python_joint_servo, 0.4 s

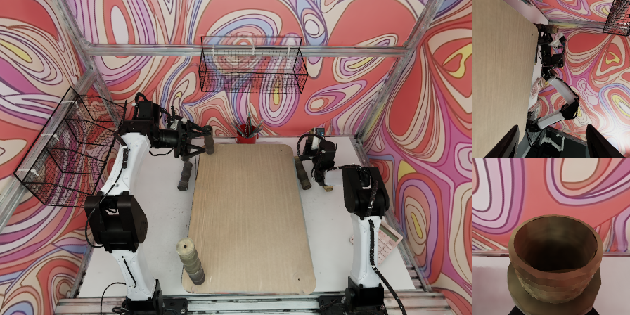R joints 1 136 81 41 1 0, 633 -294 83, 97 0 -25, 0 -100 1, 35. L joints 0 110 110 -60 66 -38, 430 152 312, 21 -91 -35, 19 -32 93, 65. Camera -112 61 894, 63 -2 -78, -2 -100 1
right.servo_j([0.020, 2.377, 1.416, 0.711, 0.018, 0.001])
right.gripper.move(0.035)
left.servo_j([-0.004, 1.921, 1.922, -1.043, 1.145, -0.667])
left.gripper.move(0.065)

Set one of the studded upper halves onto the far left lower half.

right.servo_j([0.043, 2.289, 1.400, 0.802, -0.080, -0.118])
right.gripper.move(0.029)
left.servo_j([-0.004, 1.921, 1.923, -1.043, 1.142, -0.667])
left.gripper.move(0.067)
